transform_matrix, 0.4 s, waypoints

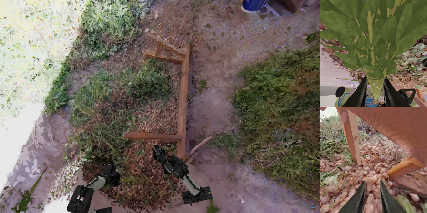R 405 -121 90, 87 28 -42, 31 -95 0, 31. L 204 187 78, -8 -41 -91, 99 -15 -2, 32. Camera 70 -101 1520, 44 -8 -89, -18 -98 0
right matrix: 0.395 0.308 0.866 0.405 0.128 -0.952 0.280 -0.121 0.910 0.000 -0.416 0.090; gripper: 0.031
left matrix: 0.128 0.988 -0.081 0.204 0.899 -0.150 -0.411 0.187 -0.419 -0.020 -0.908 0.078; gripper: 0.032

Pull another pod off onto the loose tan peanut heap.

right matrix: 0.719 0.202 0.665 0.270 0.141 -0.979 0.146 -0.048 0.681 -0.011 -0.732 0.165; gripper: 0.032
left matrix: 0.127 0.988 -0.082 0.204 0.900 -0.150 -0.410 0.187 -0.418 -0.022 -0.908 0.078; gripper: 0.000
